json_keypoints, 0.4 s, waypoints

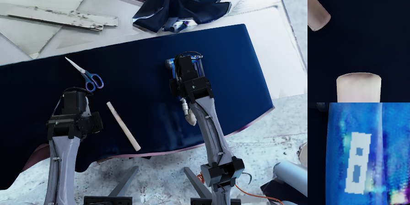R 509 -78 130, 29 6 -95, 21 -98 0, 42. L 344 262 153, 6 1 -100, 33 -95 1, 24. Camera 304 3 931, 16 4 -99, 1 -100 -3
{"right": {"points": [473.5, -86.2, 244.8, 502.3, -48.3, 130.4, 515.0, -108.6, 130.2]}, "left": {"points": [336.9, 260.1, 273.1, 351.3, 241.0, 153.5, 336.9, 282.7, 153.2]}}

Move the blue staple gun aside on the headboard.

{"right": {"points": [498.6, -87.2, 259.8, 551.9, -67.1, 153.7, 556.1, -86.6, 154.0]}, "left": {"points": [336.8, 197.9, 284.6, 352.9, 191.1, 165.4, 346.0, 209.9, 165.1]}}
